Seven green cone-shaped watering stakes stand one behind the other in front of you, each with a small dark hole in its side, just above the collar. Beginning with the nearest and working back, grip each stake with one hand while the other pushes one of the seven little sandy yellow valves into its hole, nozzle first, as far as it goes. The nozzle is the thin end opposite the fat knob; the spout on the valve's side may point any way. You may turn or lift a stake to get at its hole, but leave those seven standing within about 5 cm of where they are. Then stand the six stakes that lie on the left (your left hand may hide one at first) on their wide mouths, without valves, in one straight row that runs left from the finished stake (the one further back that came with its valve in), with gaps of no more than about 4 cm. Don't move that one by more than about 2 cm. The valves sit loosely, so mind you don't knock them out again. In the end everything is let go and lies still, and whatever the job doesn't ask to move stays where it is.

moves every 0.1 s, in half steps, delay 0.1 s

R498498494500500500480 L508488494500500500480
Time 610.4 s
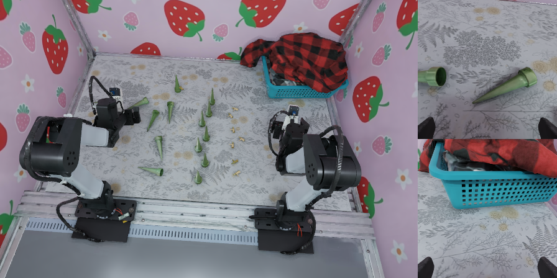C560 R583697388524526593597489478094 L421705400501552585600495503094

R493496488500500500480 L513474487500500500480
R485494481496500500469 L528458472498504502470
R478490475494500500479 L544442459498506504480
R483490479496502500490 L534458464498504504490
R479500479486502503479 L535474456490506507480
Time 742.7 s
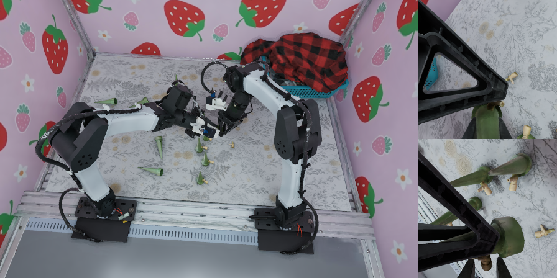C560 R517690363465588468561547563021 L510690369582557508464562430018

R512484497
R520472499
R536458500498502496500
R548446503500506494500
R562460498499518488500 L495500512
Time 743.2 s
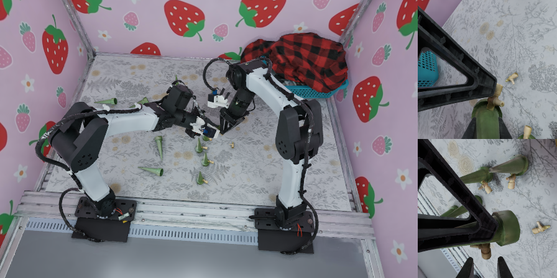C560 R520685365463588470561547563022 L510690369582556508464562430018

R570478492501528480500 L491500525500498502490
R573506488500538472500 L489488545492494506490
R571528488498544466500 L490478561487492511490
R564544498500548466500 L490472573477488519490
R558550507504550466500 L486480567467486526490
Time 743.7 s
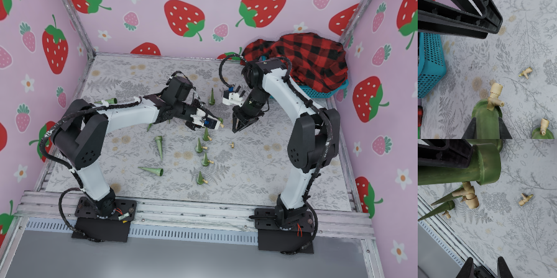C560 R531684362467592478577540550022 L511683379582557511467561428018

R545540511504538472500 L484502537467490524490
R541538514506540472500 L474532536460488528490
R543542515508542471500 L468556540454486533490
R547550509508550467500 L469572554450482535490
R547552511508552465500 L465582550450480535490
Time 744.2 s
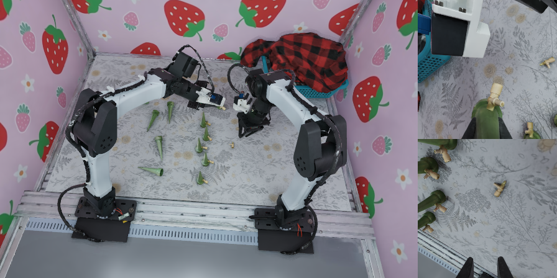C560 R537691361475596487591528531022 L511681394574567508468545417018

R543552515510554465500 L462592534450478535490
R539552518510554465500 L461598526450478537490
R535552516512554465500 L461598522450478537490
R529550516512552465500 L461598520452478537490
R525544515512544471500 L459596514454478537490
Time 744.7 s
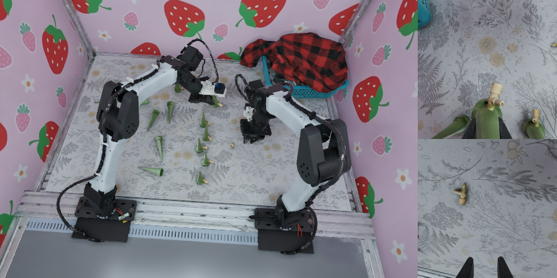C560 R542700360487599494599513506022 L509693403564577499473521406018

R521540517511534477500 L458596508456480535490
R513528517509524481500 L462588496466484528490
R505520516507514486500 L465584486473490524490
R491518515505510488500 L469570480481494517490
R483522511501508488500 L473566482485496515490
